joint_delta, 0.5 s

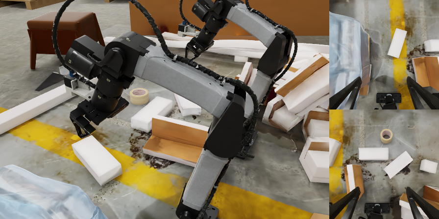R joints -12 76 99 -83 -6 -12, 276 -274 314, 49 -1 -87, 1 -100 2, 93. L joints 14 77 98 -83 7 11, 279 277 310, 49 -1 -87, 2 -100 2, 93. Camera -143 626 684, 44 -72 -54, -85 -52 0

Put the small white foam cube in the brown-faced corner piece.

R425659595522567671500
